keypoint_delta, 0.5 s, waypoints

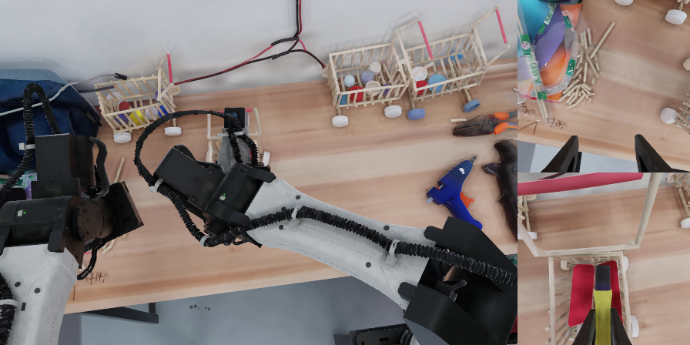R -29 701 246, 6 82 58, 100 -5 -3, 14. L -221 686 170, -3 96 28, 91 -10 41, 52. Camera 816, 0 94 33, 100 0 0

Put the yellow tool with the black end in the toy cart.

R493494501494498500482499503 L500500500504500502496501498
